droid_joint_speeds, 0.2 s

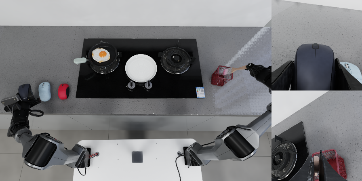R joints -53 93 -95 49 72 -27, 357 -507 228, 80 11 -59, -24 -84 -49, 5. L joints 64 88 -43 78 -45 -53, 296 564 94, 89 29 -35, 29 -96 -6, 52. Camera -3 4 893, 36 0 -93, -1 -100 -1

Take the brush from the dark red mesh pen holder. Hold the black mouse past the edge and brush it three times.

[-0.01, -0.04, -0.01, 0.00, 0.00, 0.03, 1.00, -0.04, -0.07, 0.05, -0.06, 0.05, 0.02, 0.89]
